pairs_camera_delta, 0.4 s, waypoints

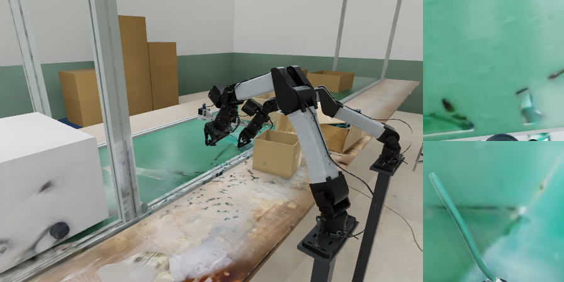R 153 10 1377, -49 73 48, 37 -33 87, 75. L -1 2 1093, -37 68 64, 71 -24 67, 39. Camera 513, 0 -93 -36

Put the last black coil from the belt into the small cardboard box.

R: position x=+1 y=+7 z=+2 rotation rx=-0.2 ry=+0.3 rz=-1.0 grip=-31 | L: position x=+108 y=-69 z=-7 rotation rx=+1.6 ry=+1.1 rz=+6.0 grip=-17
